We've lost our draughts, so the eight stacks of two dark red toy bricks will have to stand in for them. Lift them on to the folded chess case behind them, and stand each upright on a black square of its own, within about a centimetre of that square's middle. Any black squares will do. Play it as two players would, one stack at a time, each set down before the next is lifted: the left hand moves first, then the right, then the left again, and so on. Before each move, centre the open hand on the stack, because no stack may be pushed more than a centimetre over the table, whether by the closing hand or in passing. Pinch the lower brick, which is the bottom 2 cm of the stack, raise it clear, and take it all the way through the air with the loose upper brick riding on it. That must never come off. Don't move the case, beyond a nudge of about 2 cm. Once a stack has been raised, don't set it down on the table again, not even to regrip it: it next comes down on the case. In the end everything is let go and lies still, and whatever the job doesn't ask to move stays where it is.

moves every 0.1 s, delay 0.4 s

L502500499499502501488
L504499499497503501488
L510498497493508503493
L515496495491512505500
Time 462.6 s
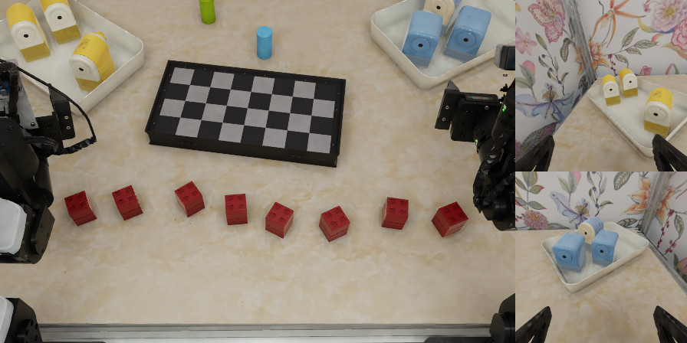C558 R585647377515527595599495485092 L407637370464499593591521535093

L522499493487516507500
L526507492482518508500
L529513491478519509500
L532514491477520509500
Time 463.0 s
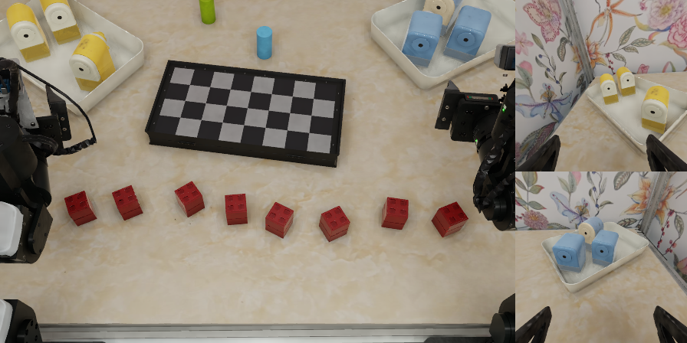C558 R585647377515527595599495485092 L409635370468500595592523531081

L534514490477520509500
L538516487476521509500
L539516485477521510500
L538514483478521510500
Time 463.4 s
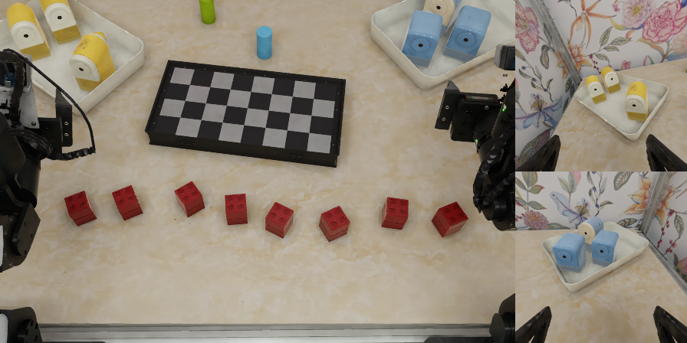C558 R585647377515527595599495485092 L416632368484510598594532512081

L538513482478521509500
L538510482479520509500
L539508481480520509500
L539508480481520509500
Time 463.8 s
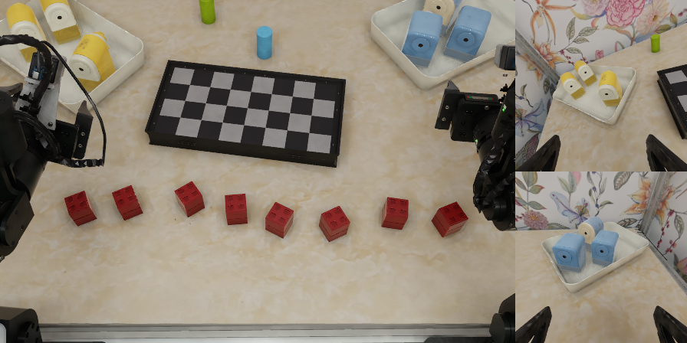C558 R585647377515527595599495485092 L427633366502529596591540486081

L538510479481519509500
L538511479481519509500
L538510479481519509500
L537509479482519509500
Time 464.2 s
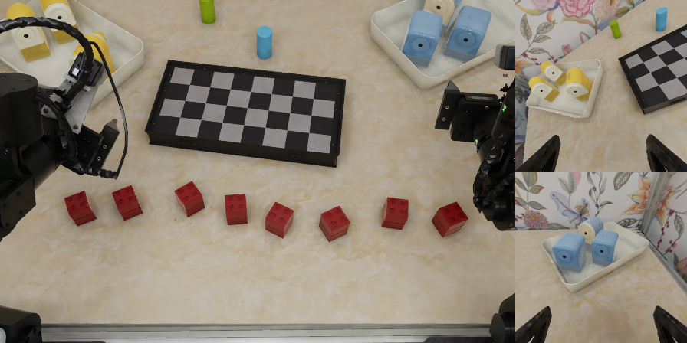C558 R585647377515527595599495485092 L440634363518546587582542461081

L537508479482519508500
L537509478482519508500
L537510478482518508500
L536510478482518508500
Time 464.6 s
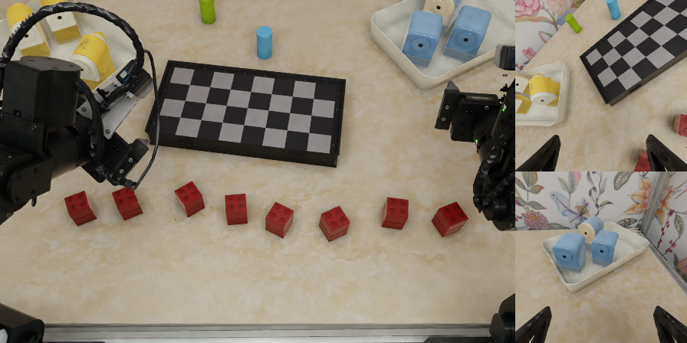C558 R585647377515527595599495485092 L454637359528563572568540439081

L535512478483519508500
L534512478483519508500
L533514478482519507500
L531514478482518507500
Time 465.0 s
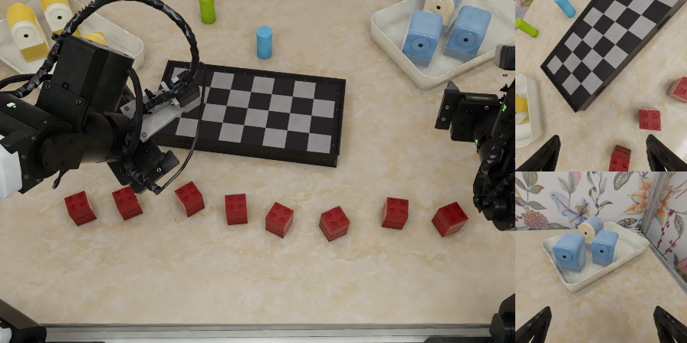C558 R585647377515527595599495485092 L467640355535577554552532421081

L521510482487514505500
L517510483488513504500
L515509484489512504500
L516509486489512504500
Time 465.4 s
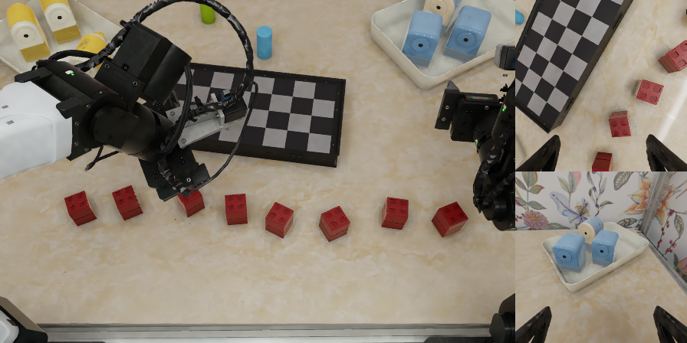C558 R585647377515527595599495485092 L479645351536587534534522409081

L514508487490510503500
L510507488491509503500
L508506489492508502500
L508506490492508502500
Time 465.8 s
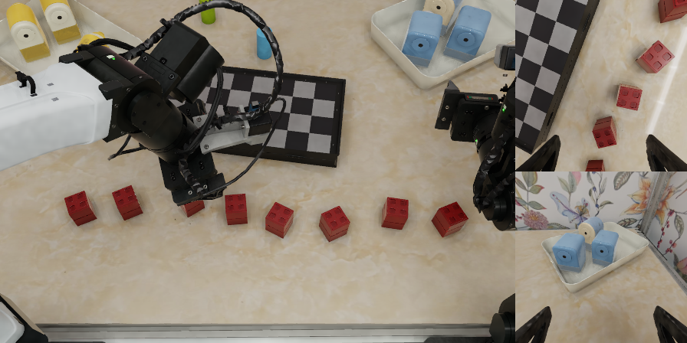C558 R585647377515527595599495485092 L484649349535591523525515404081

L508506490493508502500
L507504490493507502500
L506504490494506501500
L506504491494506501500
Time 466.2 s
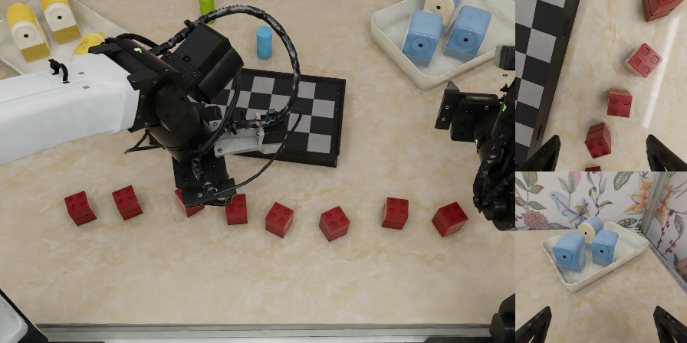C558 R585647377515527595599495485092 L488652347534593514517508402081

L504503491494505501500
L504502492495504501500
L502500493496503500500
L502499493496503500500
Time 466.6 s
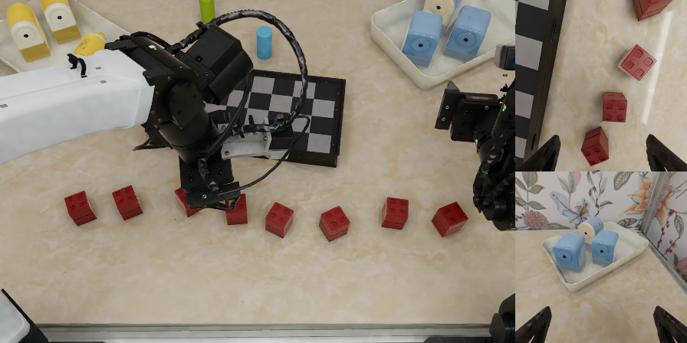C558 R585647377515527595599495485092 L489653346533594509513506401081

L502499493497502500500
L502499494497502500500
L502500495497502500500
L501500496
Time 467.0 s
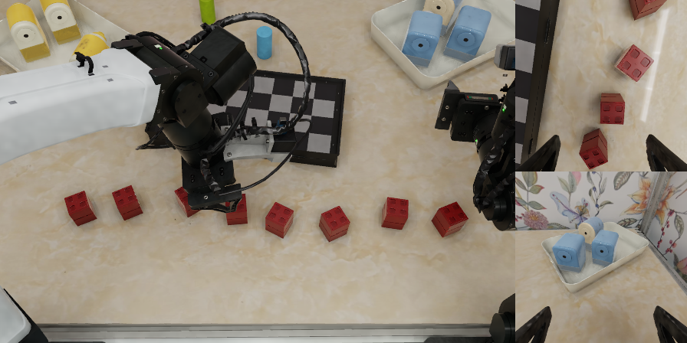C558 R585647377515527595599495485092 L490654346532594507511504401081

L500501498
hold
hold
hold
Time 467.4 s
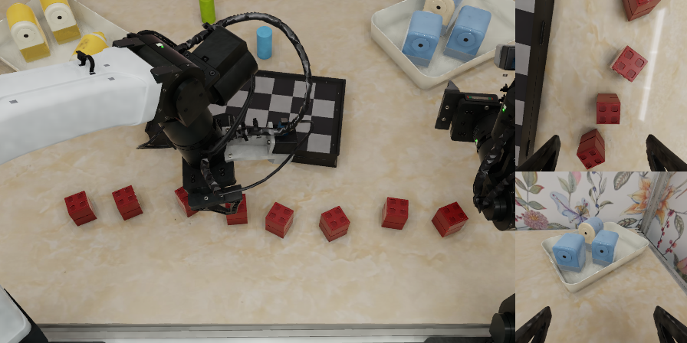C558 R585647377515527595599495485092 L491654345533594504509501400081

hold
L503504499501500499500
L507507497501500498500
L507520497
L505530497
L502535499500499499500
L502523502
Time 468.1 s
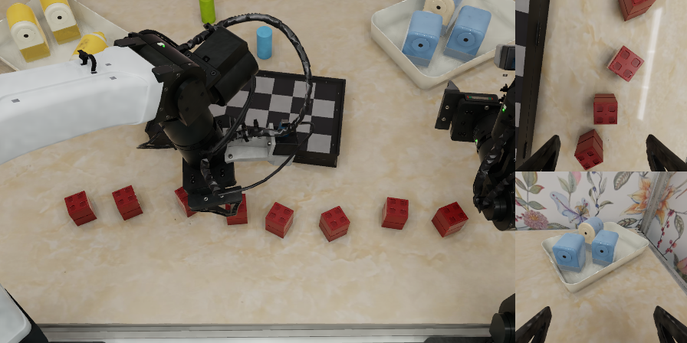C558 R585647377515527595599495485092 L491654344533594504508501400081

L504517504502499497500
L504514504502499497500
L502517502502499498500
L500518501
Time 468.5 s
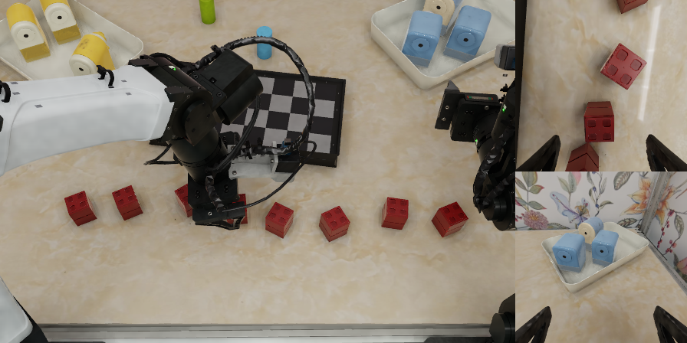C558 R585647377515527595599495485092 L492663342532595502506499400081

L500515501
L501512502
L501512501
L500512500
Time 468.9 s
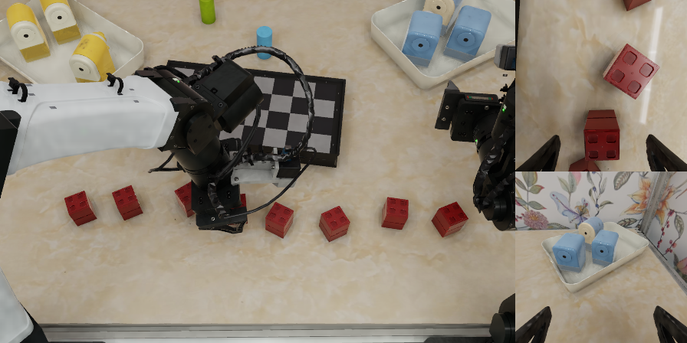C558 R585647377515527595599495485092 L492667343534594503506501400081

L499513500
L499510500
L499507500
L499505499
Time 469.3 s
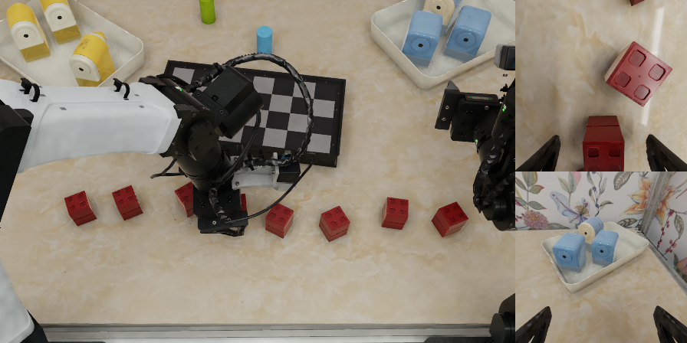C558 R585647377515527595599495485092 L493670343535594504506501400081

L498505499
L498504499
hold
hold
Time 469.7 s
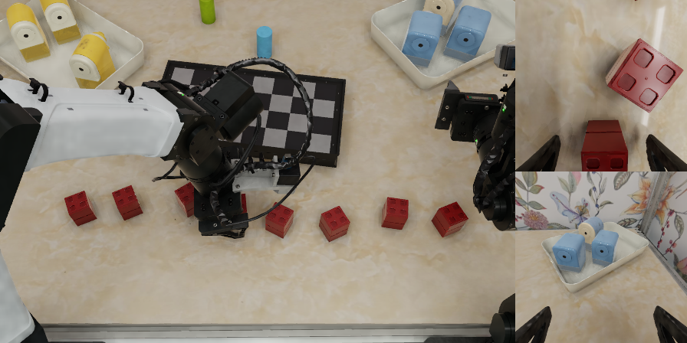C558 R585647377515527595599495485092 L493671344535594504506502400081

hold
hold
hold
R500500500500500500488 L499500500500500500460
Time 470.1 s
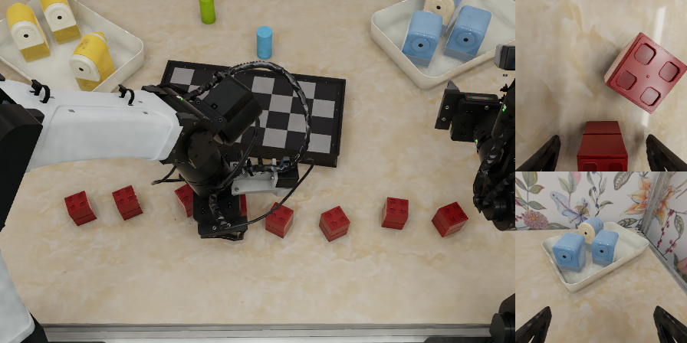C558 R585647377515527595599495485092 L493672343535594504507502400081

R500500500500500500488 L500500500500500500460
R500500500500500500494 L500500500500500500465
L500499500500500500485
L500499500500500500492
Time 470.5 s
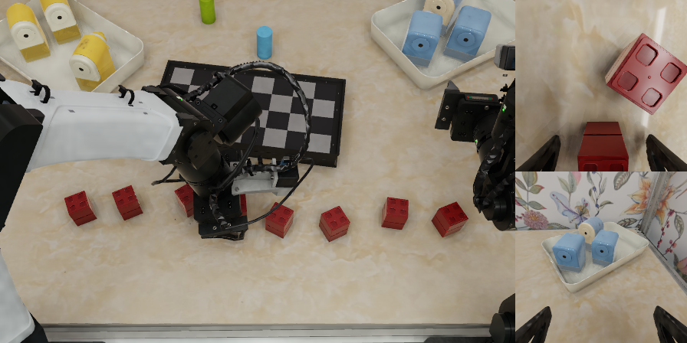C558 R585647377515527595599495485089 L493672343535594504507502400071

L500499500500500500495
L500499500500500500495
hold
R500499498498499500500 L500492500500500500506
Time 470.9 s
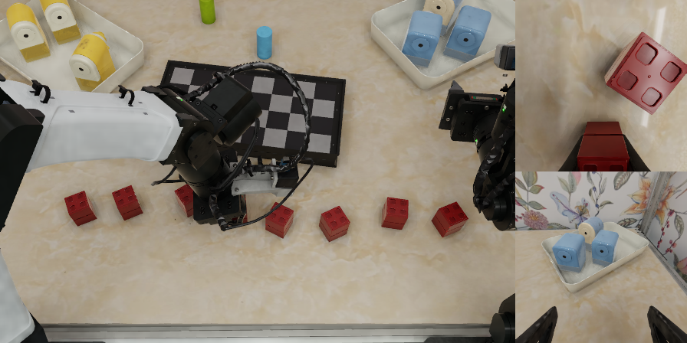C558 R585647377515527595599495485081 L493672343535594504507502400031

R499499497497498500500 L500485500
R497497493494496499500 L500471504500497500500
R497494490492495499500 L500456509500494499500
R498494491492495499500 L501455511502494498500
R496497488489494499500 L498461517501488499500
R494501484485492498500 L492471522499481500500
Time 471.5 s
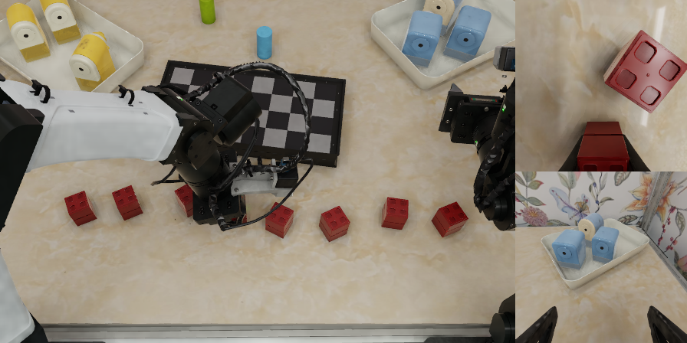C558 R584648376514530594599495486081 L492672342533594502508500400031

R492501478483490498500 L489478530499475501500
R491500474481489498500 L489482535499472501500
R490505471480489498500 L489487535498471501500
R489509468478488498500 L489492536498470502500
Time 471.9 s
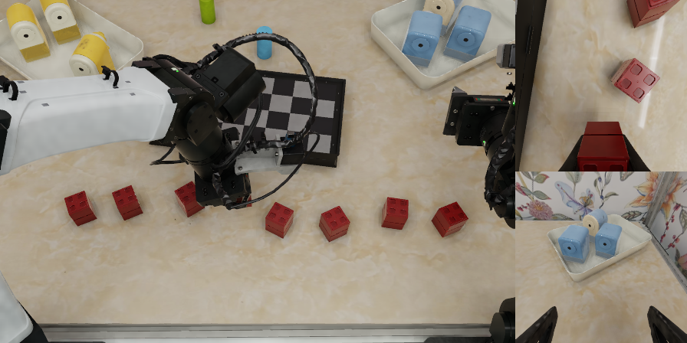C558 R584645372510537592599493492081 L493660347535593507516501401031

R489511465477488498500 L489495536498470502500
R489510463478488498500 L489495536498470501500
R488509462479488498500 L489495537499470501500
R487509460479489499500 L489496538499469501500
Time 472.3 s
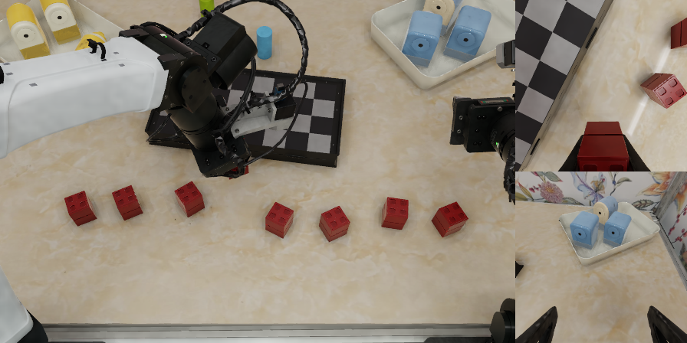C558 R582642367504548588600491501081 L491655356533593515538501408031

R488510460479489499500 L489497539499469501500
R487510460480489499500 L489498539499469501500
R487511460480488499500 L487500539499469501500
R487511461480488499500 L487500538499469501500
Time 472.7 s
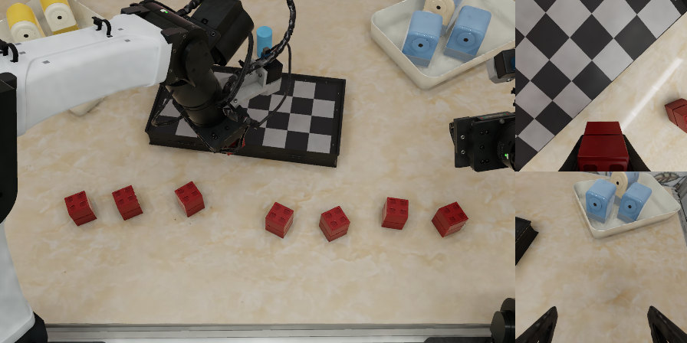C558 R579644358497564577599490512081 L487655367528594522563499422031

R488511465482488499500 L487501536499471502500
R488510470485489500500 L487502532499474502500
R489509474487490500500 L488502527499478502500
R491505482491492501500 L488502518499484502500
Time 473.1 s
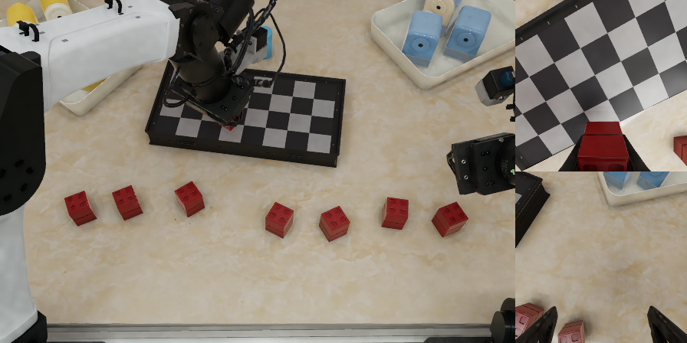C558 R577647348492578563597492522081 L485655378521594527582498443031

R492503486493493501500 L489501516500487502500
R493502490494494501500 L490501514500489502500
R493501491495494501500 L491501516501490502500
R493501492495495501500 L491502516501490502500
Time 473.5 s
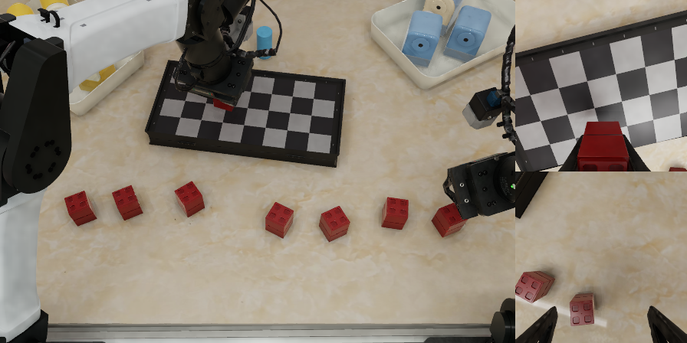C558 R575652341489586550595495530081 L483656386514594530593498463031

R494500493496495501500 L490502514500491502500
R494500494496495501500 L490502514500491502500
R494501494496495501500 L490502514500492502500
R494499495497496501500 L491501512501493502500
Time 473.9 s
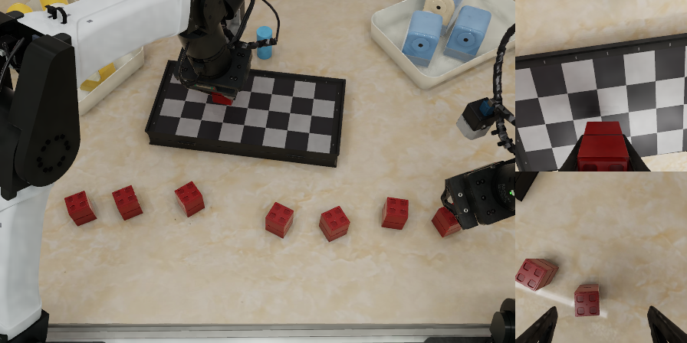C558 R574654338488589544594496534081 L482656389511594531596498472031

R495497496498496501500 L491501509501495502500
R495496497499497501500 L492500507501497502500
R496496498499497502500 L493500507501497502500
R496496498499497502500 L493500507501498502500
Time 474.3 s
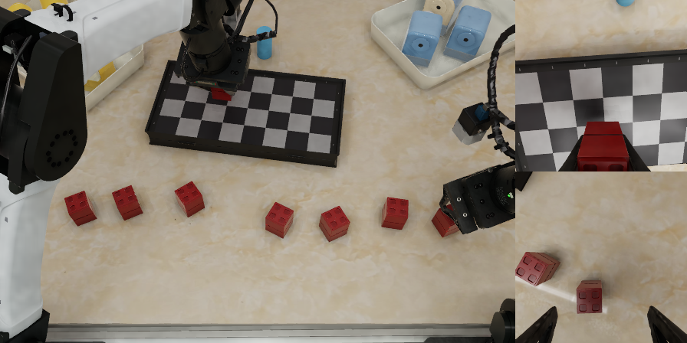C558 R574655337487591540593497536081 L481657391509595531598497478031

R496496498499497502500 L493500507501498502500
R496496499 L493500506
R497497499 L495500503
L498500501
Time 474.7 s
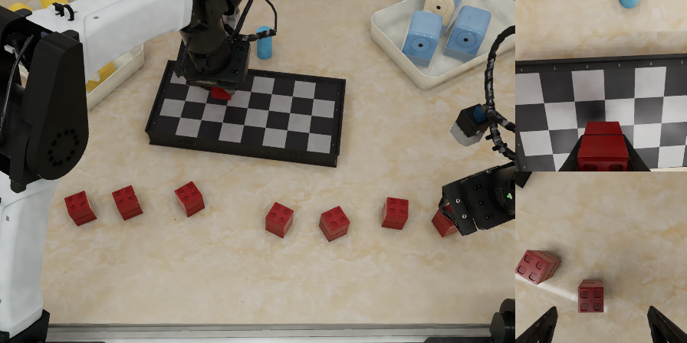C558 R574655337487591539593498537081 L480657392509595531598497480031

hold
hold
hold
hold
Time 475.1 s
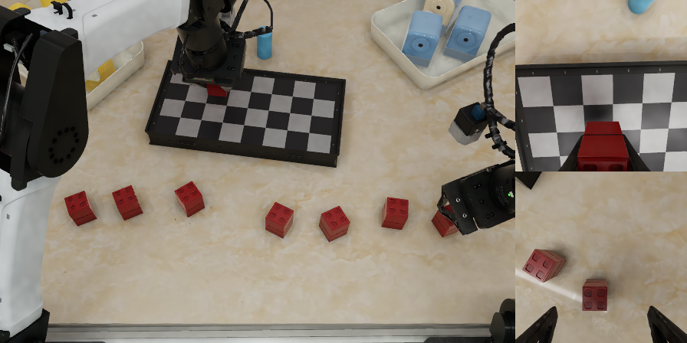C558 R573654336484591538592499539081 L478657393507594532598499482031

R497503500501501499500 L500501500
R494506499502501499500 L499502502501500501500
R494519498 L499506503
R499529498502504499500 L498509504502499501500
R502533499501505499500 L498510505
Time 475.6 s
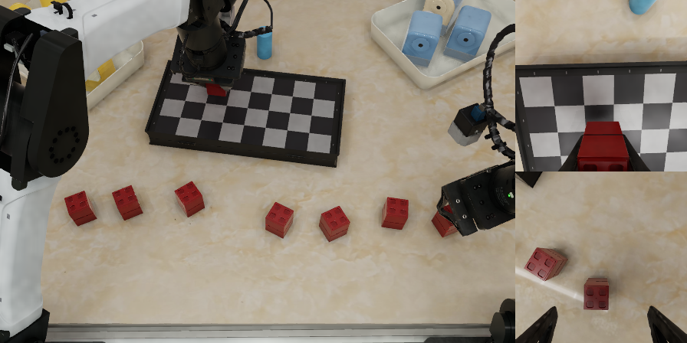C558 R572655336484591538592500540081 L478657393506594532598499482031

R503528503502504499500 L498511504
R503521506503503499500 L498512502
R503518506503503499500 L498512501501499501500
R503516504503503499500 L498511501
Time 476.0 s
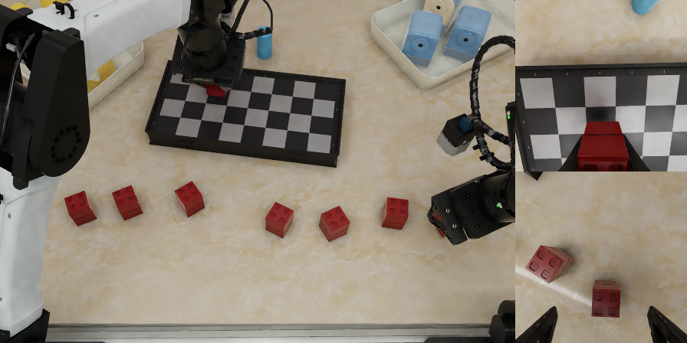C558 R570660335483591538591500541081 L478658394505594533598500482031

R503515503502503499500 L498510501
R503513502502503499500 L499509500
R503513501501503499500 L499509500
R503513500501503499500 L500509500
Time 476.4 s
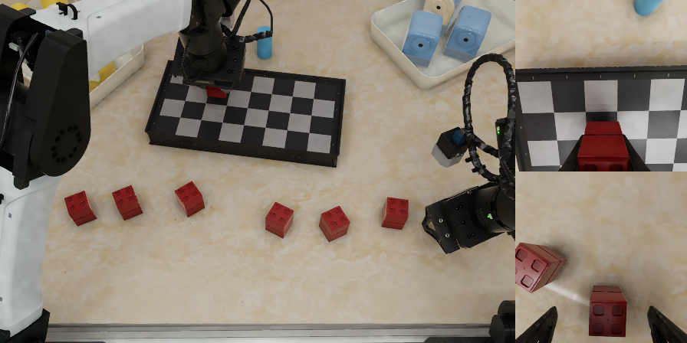C558 R570666335483591538591500541081 L478659394505594534598501483031

R503514499501503499500 L499509499
R503512499501503499500 L499508499
R503509499501503499500 L499507499
R503506499500503499500 L499505499
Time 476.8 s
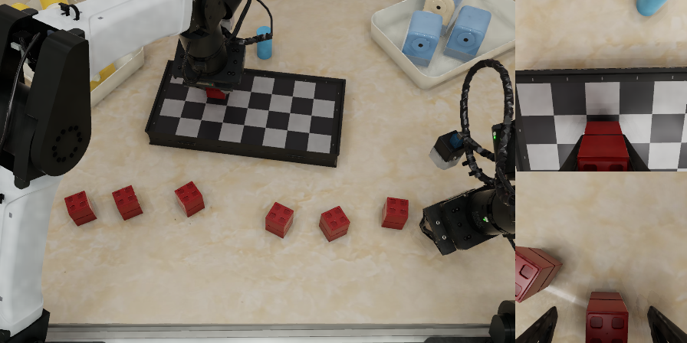C558 R570669336483590539591499541081 L478660395505594535599502483031

R503506499500503499500 L500505499
R503506498500503499500 L499505499
R503506498500503499500 L500503500
R503506498
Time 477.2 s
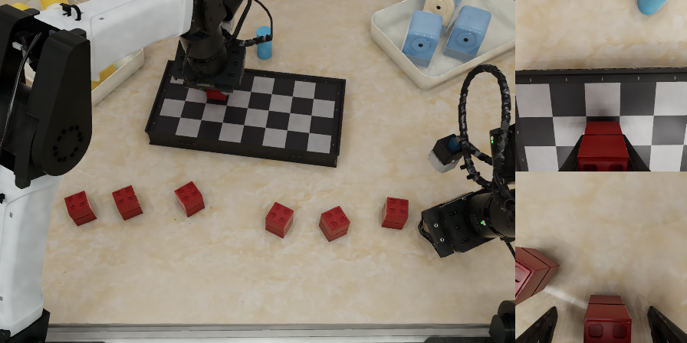C558 R570670336483590540591499540081 L478661395504594534599502483031

R502504499
hold
hold
hold
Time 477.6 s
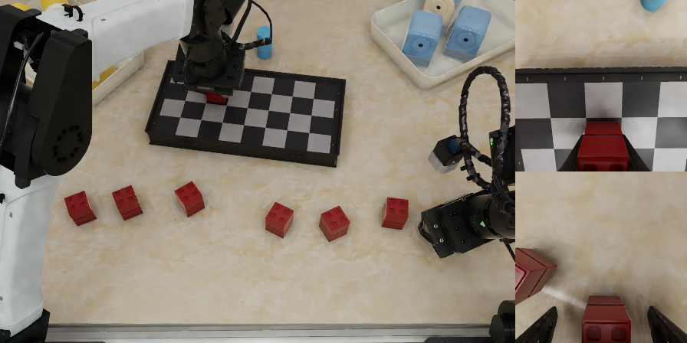C558 R570671336484590540592499539081 L478662395504594534599502483031

hold
hold
hold
hold
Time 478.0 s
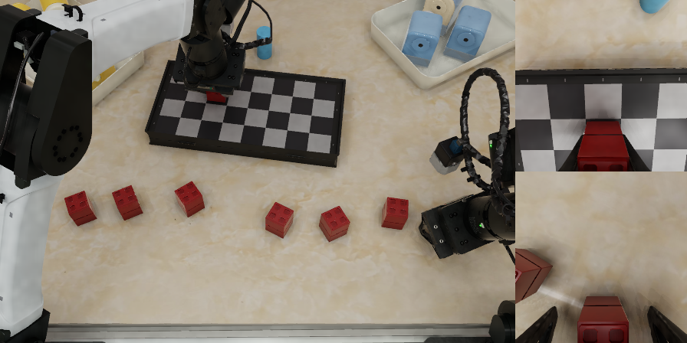C558 R571671336485590541593498538081 L478662395504594535599501483031

R500500499499499500460 L500500499499500500526
R500500499499499500460 L500500499499500500526
R500500499499499500465 L500500499500500500516
R500499499500500500485
R500499500500500500492
hold
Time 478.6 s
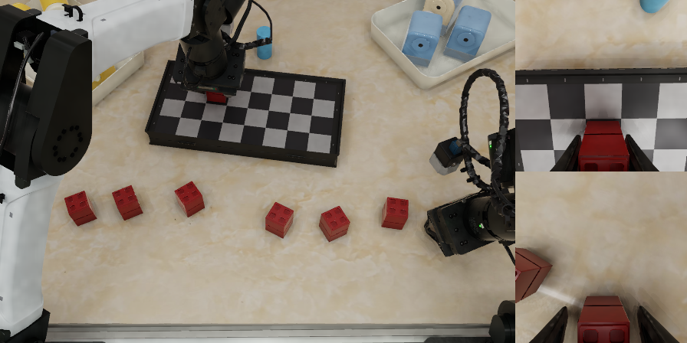C558 R571672336485590540593498538041 L478662395504594535599502484056

hold
hold
R500492500500500500506 L500493497
R500485500 L499487494
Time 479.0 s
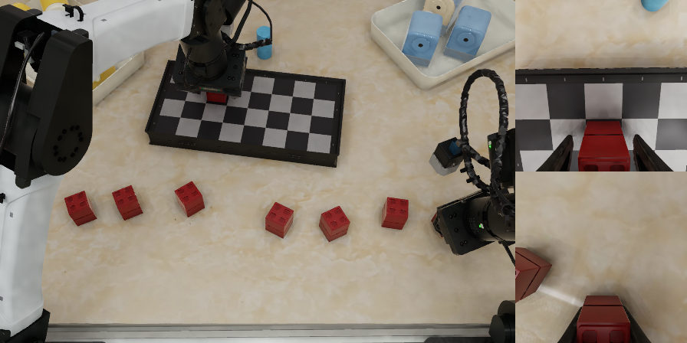C558 R571672336485590540593498538031 L477663394504594534599502484056

R499468502 L498472485
R497453506 L497457477
R485448516501504500500 L495444467502504499500
R475453522499508500500 L495437460504508498500
R470471524496512500500 L496454459505513498500
R474483527496517500500 L497474463504516498500
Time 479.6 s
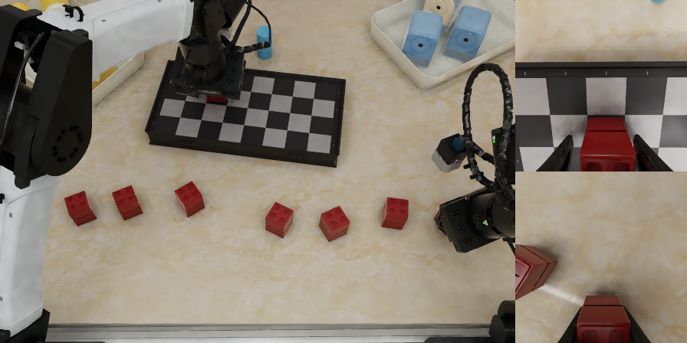C558 R571666336485590540592498538031 L476663392503595532599502484056

R478490529498519500500 L498490469504518498500
R477491533500519500500 L502496476504519497500
R475491537503519500500 L505494479506520495500
R472491540504518500500 L508489482508521494500
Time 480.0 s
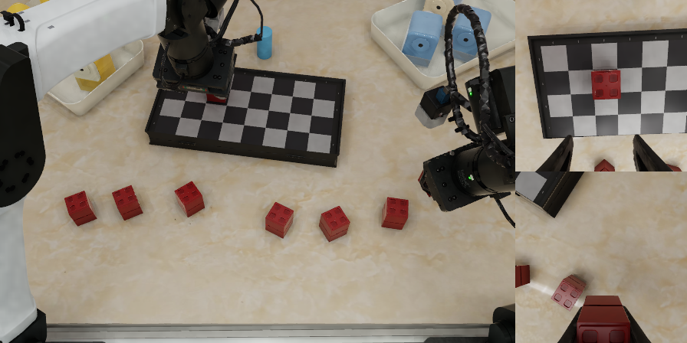C558 R561652343484590541592499538031 L474648381506594535598502479056

R471493541505518501500 L508489482509521493500
R471494542506518501500 L509490483509521493500
R471495542506517501500 L509493483509521493500
R470497542506517501500 L509494483509521494500
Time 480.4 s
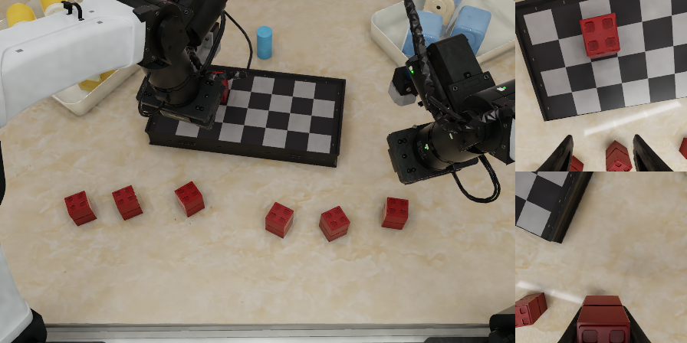C558 R550652352492592538597498525031 L471651371510594532593503463056

R469498542505516501500 L509495483509521494500
R470499541505516501500 L509495483509521493500
R470501539505516501500 L510495483509521493500
R473503536504515500500 L510496483508521493500
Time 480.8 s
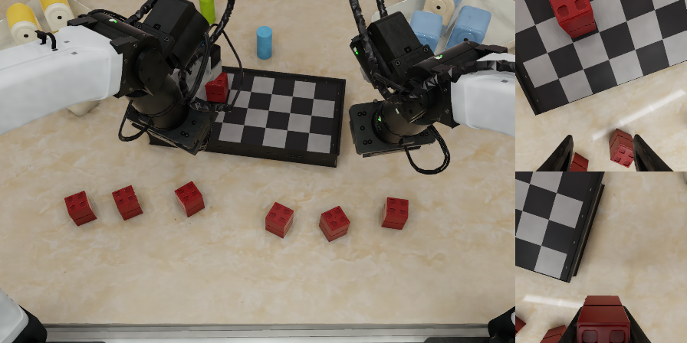C558 R542652360497592539599498514031 L470653364517593533586502449056

R477504531503514499500 L510495485508520493500
R484504524502511499500 L511494489507517493500
R488504519502510498500 L511493491507515494500
R491504516501509498500 L511492493507513494500
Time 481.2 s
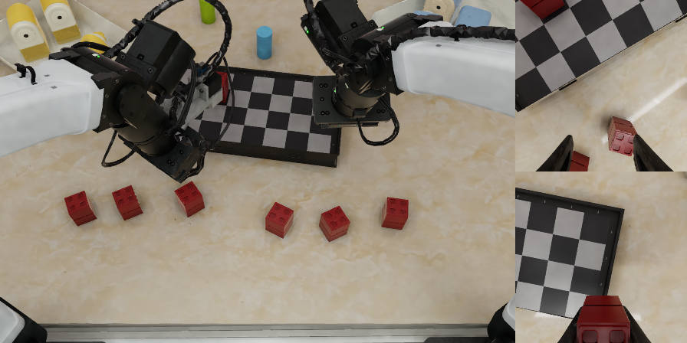C558 R529653373500591542600500500031 L470656356526591532575502434056

R491504515501508498500 L510492493506512494500
R492505513501507498500 L509492494506510494500
R495504511501506497500 L510491496505509494500
R496504509502505497500 L510491497505508494500
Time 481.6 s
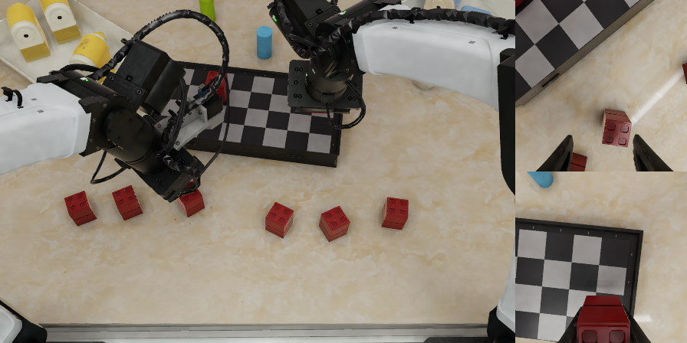C558 R524654379503591542600500493031 L470658352530590531568502426056

R496504509502504497500 L510491497505508495500
R496504509502504497500 L509491496505507495500
R495504511502504498500 L509492495504507495500
R497504509502504498500 L509491497504507495500
